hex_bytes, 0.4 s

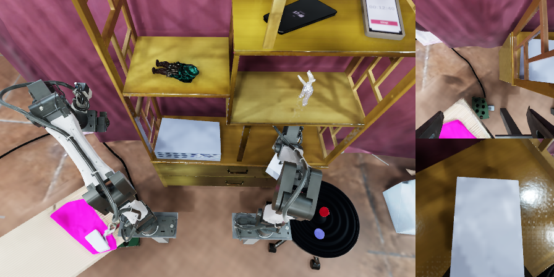R 340 931 487, 35 81 48, 83 -3 -56, 51. L -389 672 444, 1 87 49, 100 0 -3, 92. Camera 983, -1 87 49, 100 1 0

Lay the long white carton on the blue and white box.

69E8166AB66485C4B3761800800800800800800000
